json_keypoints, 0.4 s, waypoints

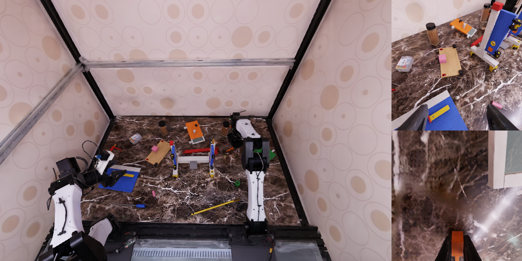R 475 -293 19, 5 -7 -100, -90 -44 -1, 13. L 233 295 199, 68 -54 -49, -63 -78 0, 73. Camera -121 -72 885, 64 2 -77, 2 -100 -1
{"right": {"points": [469.8, -284.4, 138.4, 490.2, -285.8, 19.0, 460.6, -300.5, 18.7]}, "left": {"points": [152.0, 360.0, 257.9, 204.2, 258.5, 198.6, 262.3, 330.8, 198.5]}}

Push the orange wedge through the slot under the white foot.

{"right": {"points": [468.9, -285.3, 159.7, 482.7, -288.8, 40.1, 464.8, -297.6, 40.0]}, "left": {"points": [152.0, 360.1, 257.6, 204.4, 258.5, 198.4, 262.8, 330.8, 199.0]}}
